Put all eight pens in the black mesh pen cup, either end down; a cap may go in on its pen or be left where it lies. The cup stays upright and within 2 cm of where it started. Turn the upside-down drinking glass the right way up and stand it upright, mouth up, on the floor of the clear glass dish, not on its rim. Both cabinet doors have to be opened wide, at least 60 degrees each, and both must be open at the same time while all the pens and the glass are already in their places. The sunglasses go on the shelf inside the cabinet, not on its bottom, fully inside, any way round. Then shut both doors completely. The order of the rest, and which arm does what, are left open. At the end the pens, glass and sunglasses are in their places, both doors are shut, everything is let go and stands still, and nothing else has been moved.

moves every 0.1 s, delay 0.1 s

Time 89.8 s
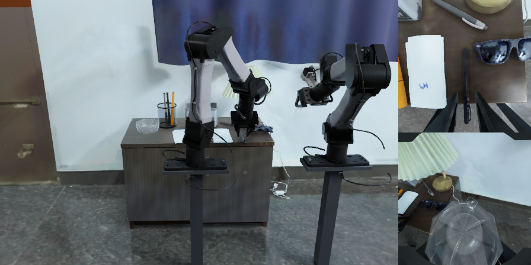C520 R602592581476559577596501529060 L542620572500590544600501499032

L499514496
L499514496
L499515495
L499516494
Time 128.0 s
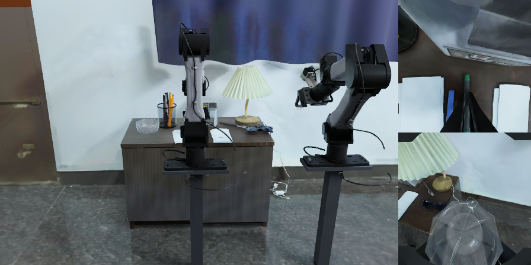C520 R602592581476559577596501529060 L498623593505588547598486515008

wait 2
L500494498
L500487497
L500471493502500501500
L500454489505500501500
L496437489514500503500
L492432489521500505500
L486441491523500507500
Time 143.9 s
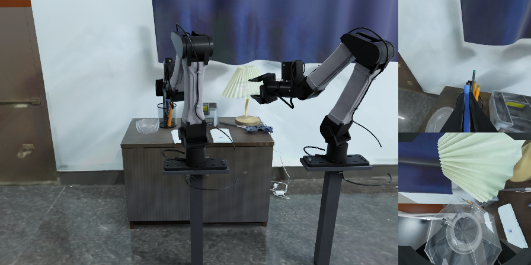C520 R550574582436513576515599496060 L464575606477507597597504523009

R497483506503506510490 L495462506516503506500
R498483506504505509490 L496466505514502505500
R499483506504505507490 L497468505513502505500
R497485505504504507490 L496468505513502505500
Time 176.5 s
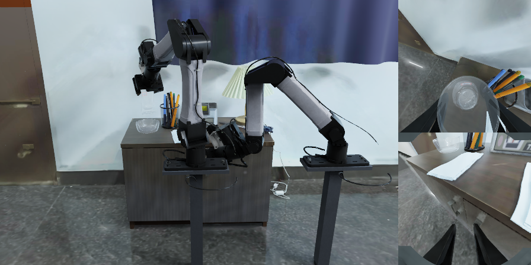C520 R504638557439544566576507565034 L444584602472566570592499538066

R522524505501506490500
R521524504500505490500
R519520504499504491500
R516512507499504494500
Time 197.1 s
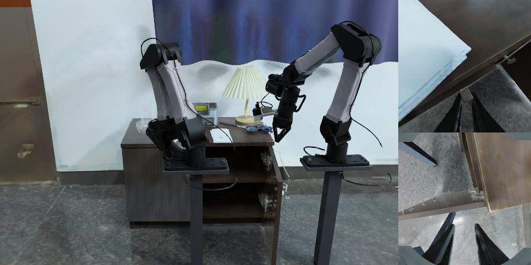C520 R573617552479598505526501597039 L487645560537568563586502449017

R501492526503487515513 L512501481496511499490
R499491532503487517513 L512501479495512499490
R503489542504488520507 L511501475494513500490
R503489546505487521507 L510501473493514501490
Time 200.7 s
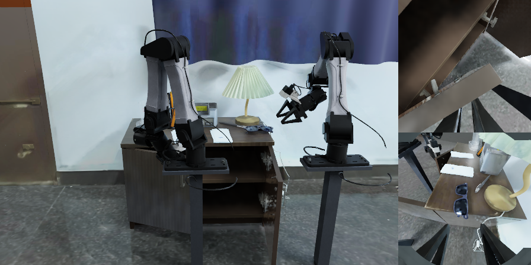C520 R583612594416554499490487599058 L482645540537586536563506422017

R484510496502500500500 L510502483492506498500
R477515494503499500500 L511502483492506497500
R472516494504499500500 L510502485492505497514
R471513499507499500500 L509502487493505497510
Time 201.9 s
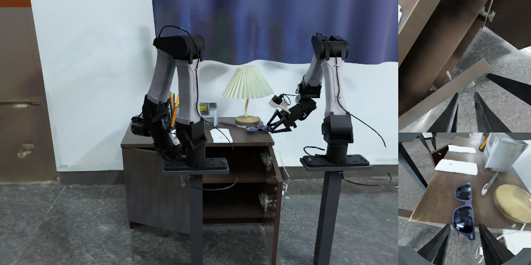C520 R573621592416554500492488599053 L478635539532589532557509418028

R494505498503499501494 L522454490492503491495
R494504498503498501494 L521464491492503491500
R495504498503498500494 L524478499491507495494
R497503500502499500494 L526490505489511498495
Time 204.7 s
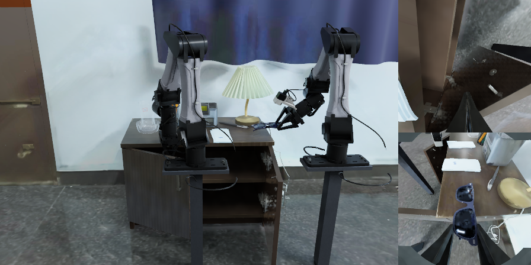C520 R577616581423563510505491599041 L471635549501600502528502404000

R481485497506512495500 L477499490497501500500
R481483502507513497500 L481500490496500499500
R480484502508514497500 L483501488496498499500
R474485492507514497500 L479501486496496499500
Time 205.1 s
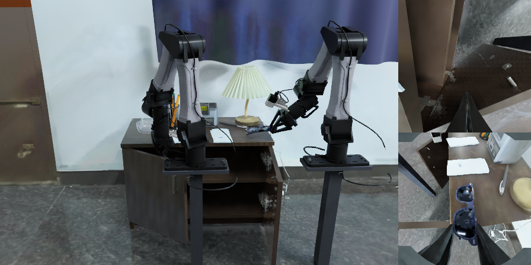C520 R569616572428568513512493599041 L464635548499600503529503404000

R478483499508512499500 L484501487496496498500
R479481504508514500500 L488501485496493498500
R477481503509515500500 L490501483496489498500
R470480495509515500500 L490501480496486498500
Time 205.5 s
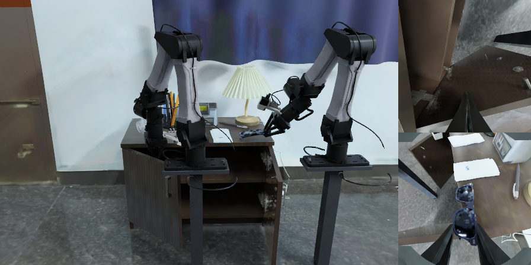C520 R561616563432571517518494598041 L458635545499600503534503406000

R476479502509513502500 L493501482496487498500
R477478506509515503500 L493501482496486498500
R474479506509517503500 L493501481496484498500
R467477497510516504500 L491501479497481497500
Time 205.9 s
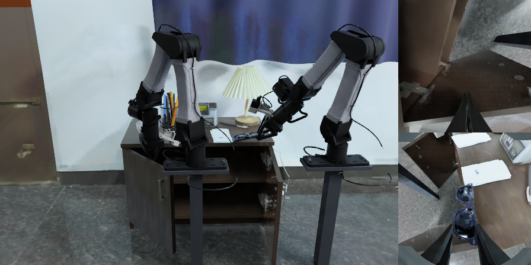C520 R553616555436574520523494597041 L455635542499600502544503410000

R473476503510515505500 L494501481497484497500
R473476507510517506500 L494501482497484497500
R469476507510518506500 L493501483497483497500
R461476500510518507500 L491501481497481497500
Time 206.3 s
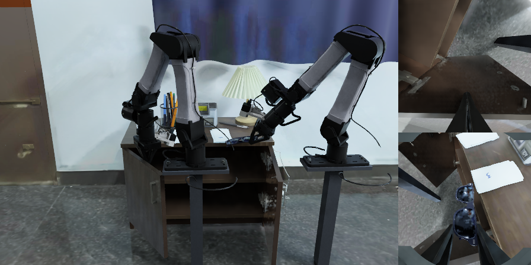C520 R546617548440577524528492596041 L452635538499600503556503417000

R467476506509516508500 L493501484497484497500
R464475512509518509500 L491501485497487497500
R460473513509518510500 L490501486497490497500
R456473509509517510500 L488500486497491497500
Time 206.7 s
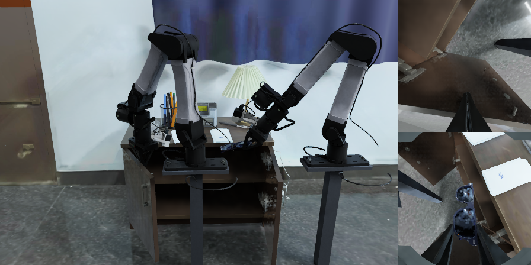C520 R539619541446579529534490593041 L449635535499600502566503425000

R459473508508515511500 L490500487497493497500
R465473512508515511500 L493501488497494497500
R469474514508514511500 L497501490497496497500
R471474513507512511500 L499501491497497497500
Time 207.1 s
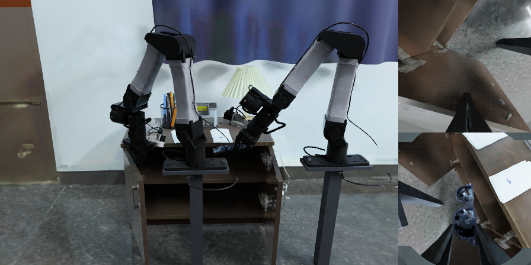C520 R532620537449579534541488590041 L445635532498600503570503429000

R473474512507510511500 L499501492497498497500
R474474512507509510500 L499501492497499497500
R474475512507508510500 L499501492497499497500
R474476511507508510500 L499501493497499497500
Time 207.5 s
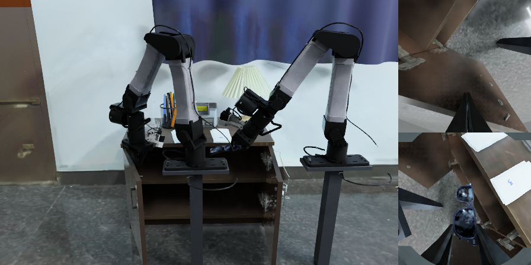C520 R529620536450579537545488588041 L444635532498600502571503430000

R475477510506508509500 L499500493497499497500
R477476511506507509500 L499500493497498497500
R479475513506506509500 L500500493497498497500
R483476514507506508500 L500501493497498496500
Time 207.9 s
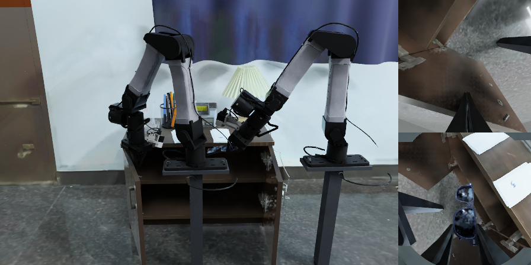C520 R526620535451578538547488587041 L444635532498600502571503429000

R485478514507505508500 L501501494497499496500
R485478513506505508500 L501501494497499496500
R484478513506505508500 L502500494497499497500
R485479511505504508500 L504500495498499498500
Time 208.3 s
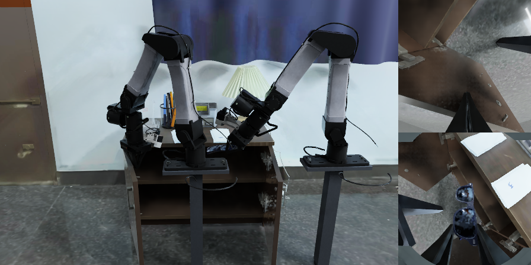C520 R526619536451577540549487586041 L443635531499600501571502430000

R489483508504503506500 L504500496
R494490505503502504500 L503501498
R497494502502501503500 L503501499
R497495501 L502501500
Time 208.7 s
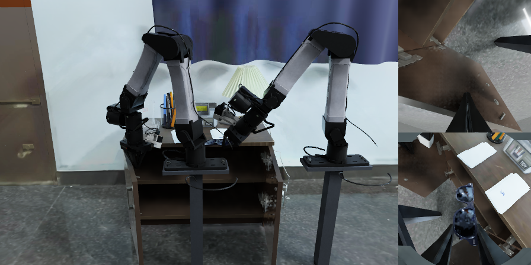C520 R523616539449573545552486584041 L443635530500600500572500430000

R498497499 L502501500
R499498499
R500499499 L502501500
hold
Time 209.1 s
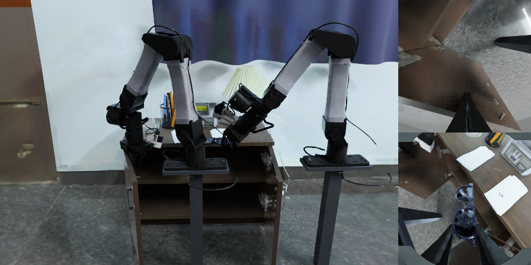C520 R522615539448572546553486584041 L444635530500600500572500430000

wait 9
R501501499
R501502499
R501502499
R501502499
R501502499
R499509503500499499500
R497516506501498499500
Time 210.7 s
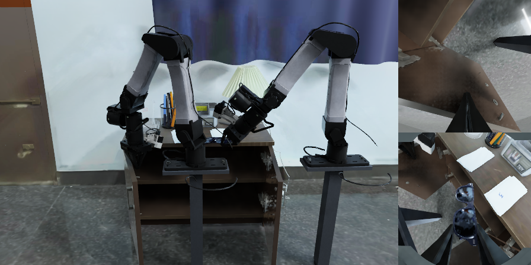C520 R522614539447572546553486584041 L444635530500600499572499430000

R495530511502497499500
R494545514503496497500
R497542514502497496500
R494538515504497499500
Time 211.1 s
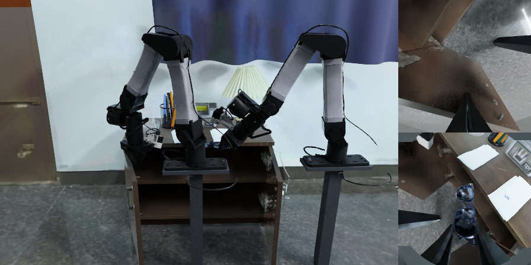C520 R521622541447571546551484584041 L444635530500600499572499430000

R489535516505496502500
R491532514504497502500
R493537516505498501500
R489535518507498503500
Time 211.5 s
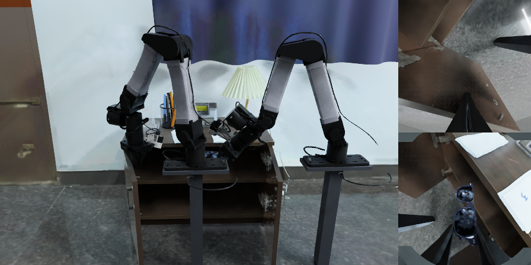C520 R519632545446569547549481585041 L444635530500600499572499430000

R490531516506499503500
R485530521507501505500
R477524526509504508500
R478519525509504508500
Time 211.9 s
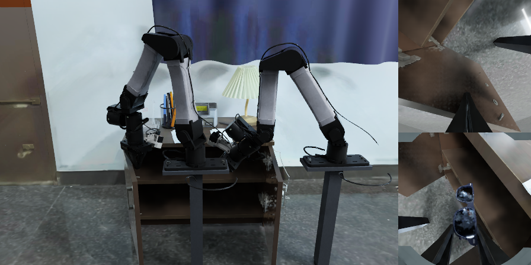C520 R517643547444567549548477585041 L444635530500600500572499430000

R483521527510508508500
R485522530512511508500
R484524532513514510500
R489524531513516509500
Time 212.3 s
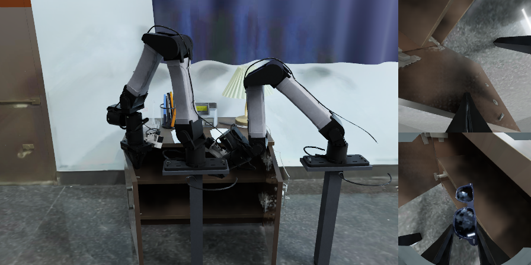C520 R509650553442557557554475580041 L444635530501600500572499430000

R496519527512517510500
R500515524512518511500
R506514520511518511500
R510515516510518511500
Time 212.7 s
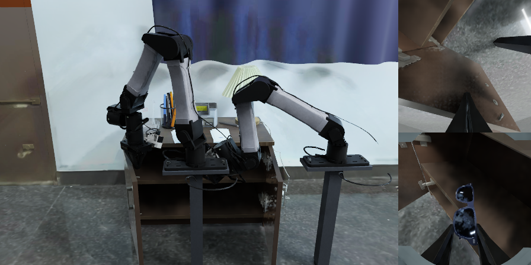C520 R505656561445545571567472569041 L444635530501600500572499430000

R513514516508519511500
R515513517507519512500
R515512519506520512500
R515512520506520511500
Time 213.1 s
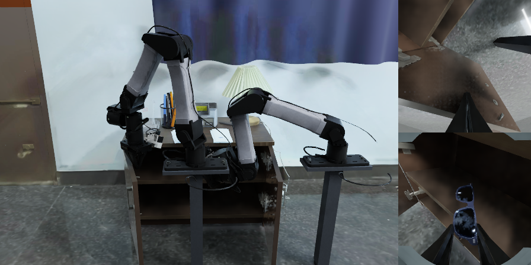C520 R505658565452532582579475556041 L444635530501600500572499430000

R515513521505520510500
R515514522504521510500
R516516524503521509500
R516518525503521508500
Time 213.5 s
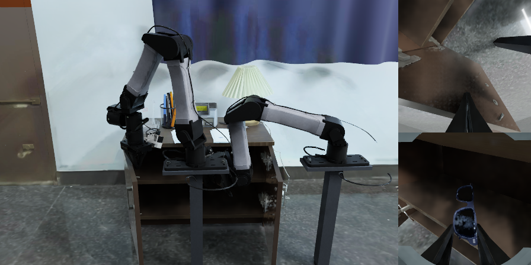C520 R504657570462522590590484541041 L444635530501600500572499430000

R517520526502520505500
R519523529501519503500
R520524533500516500500
R519522537500512498500
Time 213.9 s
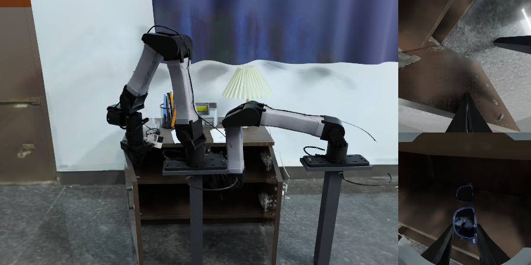C520 R502657575473515595596494529041 L444635530501600500572499430000

R519520531499509497500
R517516526499508497500
R514512520500506498500 L500491500
R512510517500505499500 L501483500
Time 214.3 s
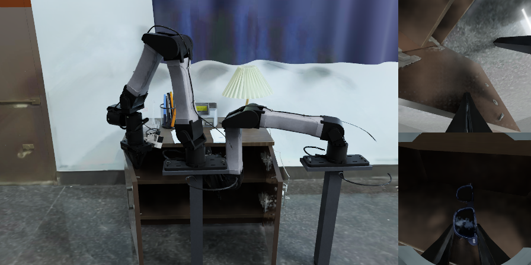C520 R504660580477516596597492524041 L444635530501600500572499430000

R512510516500505499530 L502468501
R512510516500505499530 L501454502502501501500
R512510516500505499517 L498452504503501503500
R512510516500505499500 L503454510507505505500
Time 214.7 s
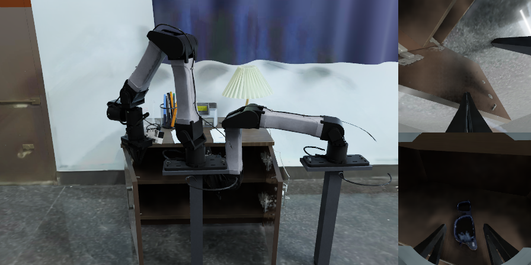C520 R504661580478516596597493524070 L445629530500600500572500431000

R512509513500505498500 L512458515510509505500
R509507508500503498500 L519463525513512506500
R504506498 L524469532514514506500
R502506494 L529477533513514504500
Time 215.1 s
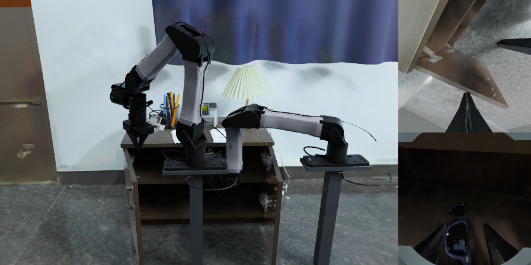C520 R507661586482515597598493519070 L446617535493599511567513426000

R502506493 L530481533512513503500
R503506493 L528481535513511503500
R503506494 L526480537514510504500
R503504489 L525480538514509504500
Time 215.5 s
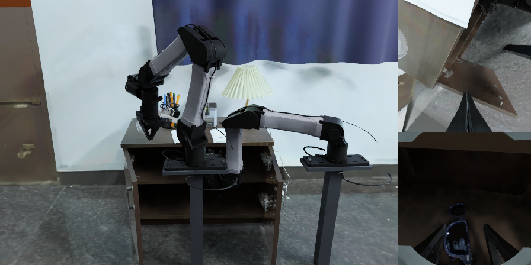C520 R508662585483515597598493518070 L456613545493597523553523418000

R503502483 L523479540516509505500
R504502478 L521479542517509506500
R505501476498496496500 L520478544518509506500
R504499478498494496500 L519477546518508506500
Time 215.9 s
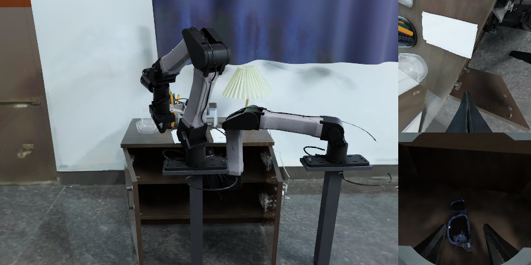C520 R508663581483515597598491519070 L466609555495594533541532415000

R503495480498492496500 L519476546518508506500
R498493485498493496500 L512479537516505505500
R494491486498491494500 L509479534516504505500
R490490487498489494500 L507479532515503505500
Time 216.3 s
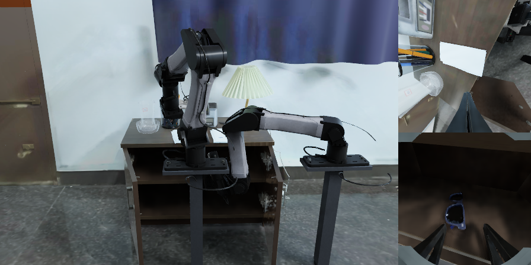C520 R512664576480517597597489522070 L474607565497591542531541414000

R489489486497488493500 L509478533515504505500
R487488487498488494500 L507479530515503505500
R485488488498489495500 L504480527514502504500
R484487489498489497500 L502481524512501504500
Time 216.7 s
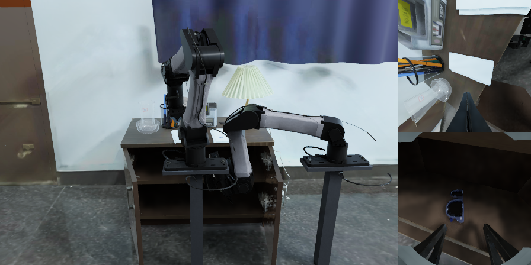C520 R514664574476520595595484527070 L478605571499587549526548416000

R484487490498490498500 L500482522511501504500
R484487490498490498500 L500483521510501504500
R484486489498490498500 L500483520510501504500
R484485489498490498500 L500483520510501504500
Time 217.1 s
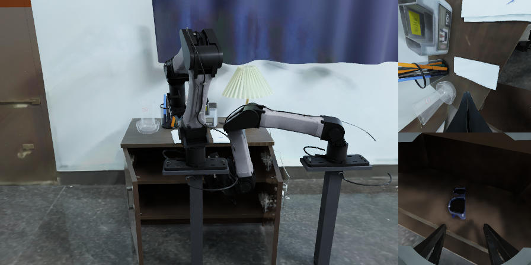C520 R514665572472522594593481532070 L480604574500585553523551417000

R483483489498490498500 L500484520510501504500
R482482491499491500500 L498485518509500504500
R483483493499492500500 L496486516508499503500
R483484494499494501500 L495487514507499503500
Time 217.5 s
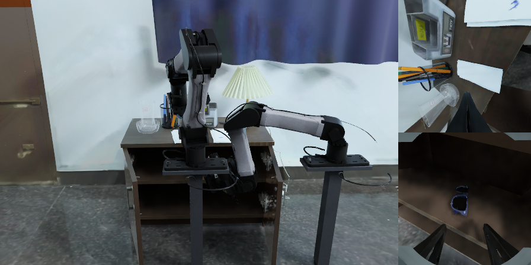C520 R514665570469524592591478536070 L482603576501584555521554418000

R484484495499494501500 L495487513507498503500
R484483495499495502500 L495486513507498503500
R484483495499495502500 L495486513507499503500
R486486496500496502500 L495487511507499503500
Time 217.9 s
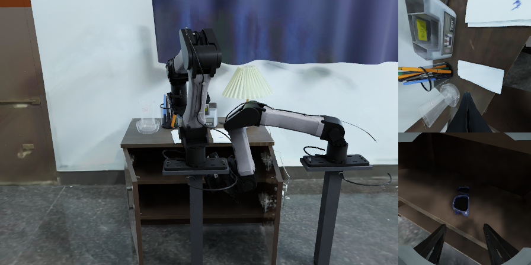C520 R512663570467524591590479538070 L481603577501583556521554419000

R492493497500497500500 L495489509505499503500
R499501498 L496491507504499502500
R502504499 L498492505503499502500
R502503500 L499493503
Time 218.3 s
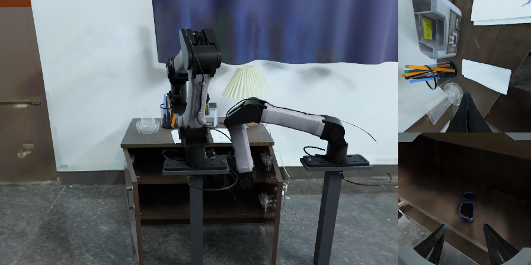C520 R509660569464524590589481541070 L480601579498581559521558421000

R501502500 L499494502
L499494502
L499495501
L500497500
